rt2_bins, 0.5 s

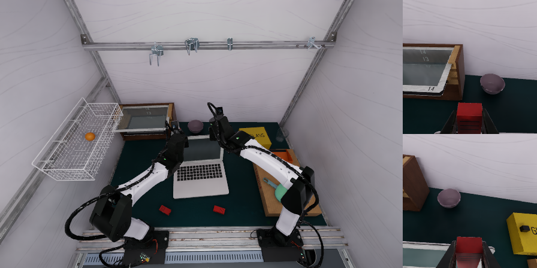R 431 -29 302, 87 8 -48, 11 -99 5, 26. L 434 168 269, 98 8 -20, 8 -100 -2, 27. Camera -134 52 890, 66 0 -75, -1 -100 0

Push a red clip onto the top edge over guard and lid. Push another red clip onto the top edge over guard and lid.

0 133 127 107 123 131 127 254 128 130 128 128 128 129 255
